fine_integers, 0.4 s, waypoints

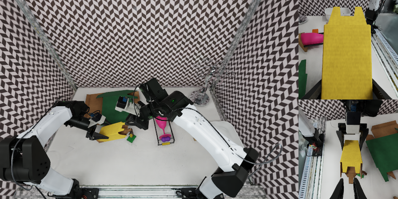R 238 38 313, 3 76 -65, 100 -8 -4, 17. L 252 154 194, -14 -89 -44, -99 13 6, 64. Camera -42 -53 797, 64 0 -77, 0 -100 -1
23752,3824,31300,-17889,-16256,-7735,1737,25187,15364,19449,14330,-15734,8323,6421

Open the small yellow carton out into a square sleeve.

24943,4170,32878,-17920,-15925,-8755,1731,26205,14771,21362,13688,-15366,9489,5807
